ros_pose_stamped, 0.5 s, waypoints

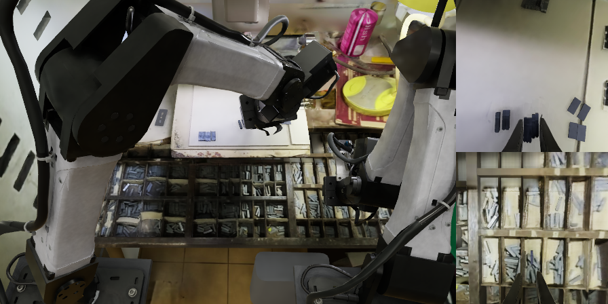R 281 -250 -160, 45 6 -89, 5 -100 -4, 13. L 362 -57 35, 57 13 -81, 26 -97 3, 15. Camera -88 -20 556, 55 4 -83, 4 -100 -2
right_pose: {position: {x: 0.2812, y: -0.2504, z: -0.1603}, orientation: {x: -0.972, y: -0.021, z: -0.232, w: 0.027}}
right_gripper: {position: 0.0131}
left_pose: {position: {x: 0.3622, y: -0.0572, z: 0.0350}, orientation: {x: -0.943, y: -0.128, z: -0.308, w: 0.025}}
left_gripper: {position: 0.0153}

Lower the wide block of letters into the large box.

right_pose: {position: {x: 0.2810, y: -0.2504, z: -0.1605}, orientation: {x: -0.972, y: -0.020, z: -0.231, w: 0.027}}
right_gripper: {position: 0.0119}
left_pose: {position: {x: 0.3472, y: -0.0091, z: 0.0692}, orientation: {x: -0.944, y: -0.106, z: -0.311, w: -0.012}}
left_gripper: {position: 0.0127}
